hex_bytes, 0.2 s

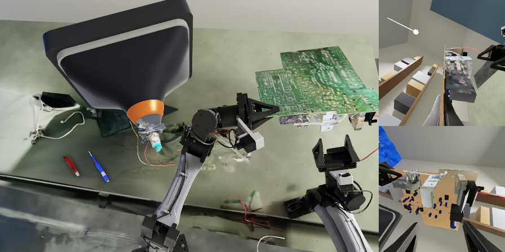R 411 738 226, -33 -81 49, 94 -34 7, 65. L 215 631 274, 98 -21 5, 21 89 -39, 4. Camera 1156, 0 94 35, 100 0 0

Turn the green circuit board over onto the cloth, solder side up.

82779C7EF8998397D74816F381A805802796816FFF
